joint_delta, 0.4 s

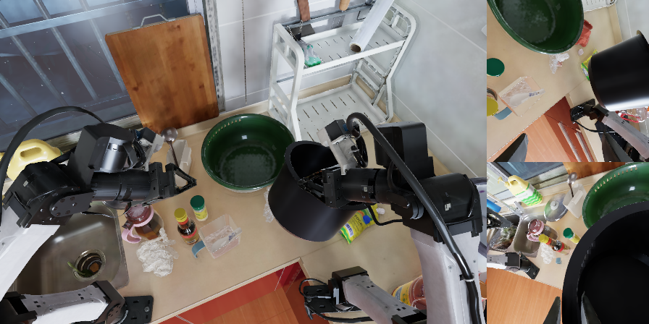R joints 9 58 96 -86 -35 4, 162 -181 377, 44 66 -61, 46 -75 -48, 16. L joints -43 70 94 -70 16 -48, 185 76 348, 31 -66 -69, -13 -74 66, 62. Camera -112 -47 875, 55 -2 -83, -5 -100 -1

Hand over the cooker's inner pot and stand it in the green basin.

R651514435544452414484 L497509499489505490501
